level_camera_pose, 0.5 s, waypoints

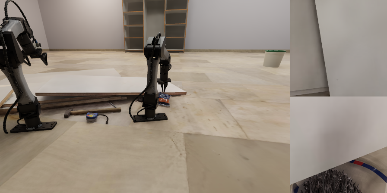R 138 359 1046, 2 100 6, 100 -2 -3, 9. L -672 135 920, -6 89 44, 99 -1 16, 93. Camera 430, 0 36 93, 100 1 0
R534590512502600506600498497009 L332534480494589544599499516093

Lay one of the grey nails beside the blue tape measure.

R534604509496599489600504496008
